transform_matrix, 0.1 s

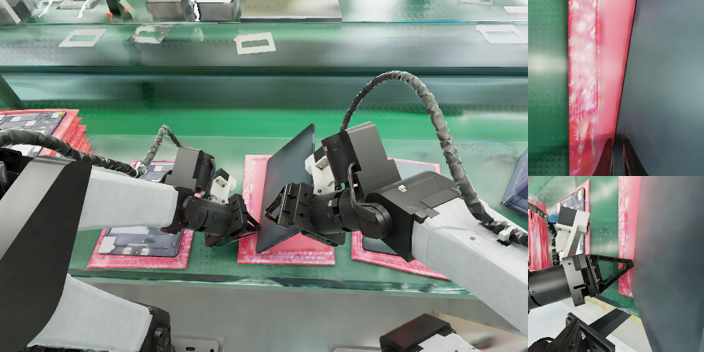R 202 -12 124, 32 60 -73, 4 -78 -62, 67. L 243 53 23, 27 -61 -74, 13 -74 66, 11. Camera -79 -8 573, 64 7 -76, 6 -100 -3
right matrix: 0.946 0.044 0.321 0.202 -0.168 -0.781 0.602 -0.012 0.277 -0.623 -0.731 0.124; gripper: 0.067
left matrix: 0.953 0.127 0.273 0.243 0.275 -0.740 -0.614 0.053 0.124 0.660 -0.741 0.023; gripper: 0.011

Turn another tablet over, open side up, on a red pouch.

right matrix: 0.890 0.075 0.451 0.230 -0.266 -0.716 0.646 0.008 0.371 -0.694 -0.616 0.170; gripper: 0.065
left matrix: 0.960 0.126 0.248 0.237 0.254 -0.765 -0.593 0.056 0.115 0.632 -0.766 0.016
